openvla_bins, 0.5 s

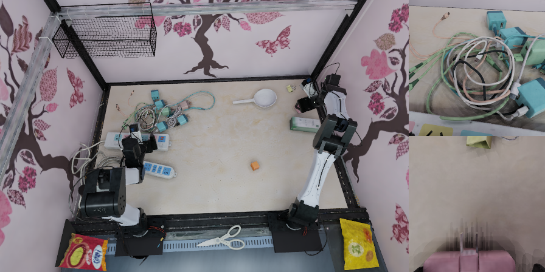R 508 -162 1151, -16 2 99, 93 -34 16, 80. L -283 -2 1021, -7 -62 78, 99 -10 1, 94. Camera 980, -2 -46 -89

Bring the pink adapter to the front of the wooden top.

128 126 123 126 128 128 123 128 128 128 128 128 128 255
